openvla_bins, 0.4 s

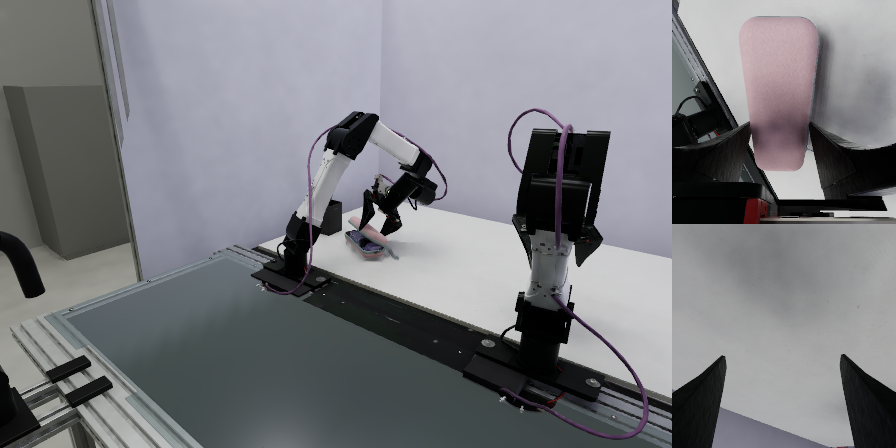R 464 80 895, 11 69 72, -99 13 2, 93. L 106 19 1276, -60 65 47, 79 41 45, 72. Camera 511, 0 -94 -34

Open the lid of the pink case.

128 128 128 128 128 128 255 130 128 129 128 128 129 180
